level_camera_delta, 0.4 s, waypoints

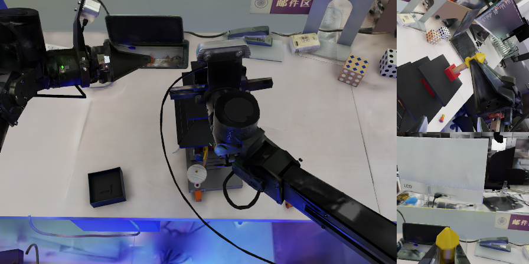R 21 494 429, -13 2 99, 99 0 13, 12. L -105 480 402, 90 27 35, 43 -75 -51, 42. Camera 862, -1 88 48, 100 1 0

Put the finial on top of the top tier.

R500507500500500500488 L500500500500500500501
